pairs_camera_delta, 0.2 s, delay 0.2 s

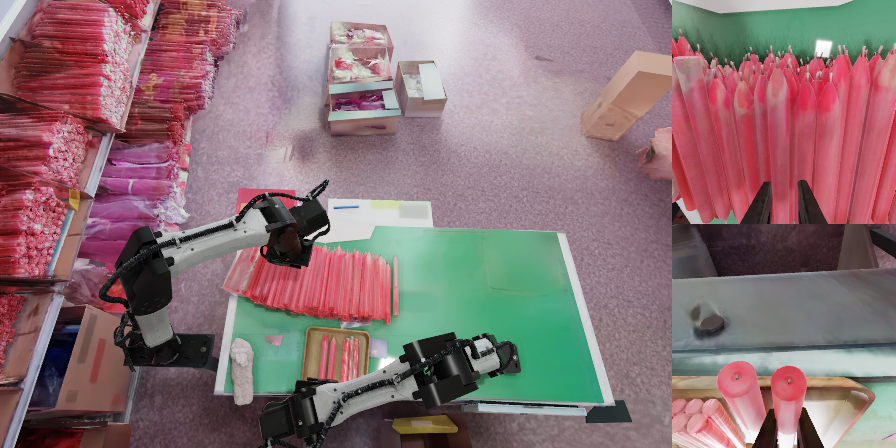R -36 387 859, 3 17 98, -100 -7 4, 12. L -105 96 918, 3 43 90, 98 16 -11, 17. Camera 967, 1 -46 -89

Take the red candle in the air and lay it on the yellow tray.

R: position x=-1 y=+4 z=+4 rotation rx=-1.3 ry=-0.4 rz=+0.8 grip=-7 | L: position x=-2 y=-1 z=+6 rotation rx=+0.0 ry=-0.3 rz=+0.1 grip=-1
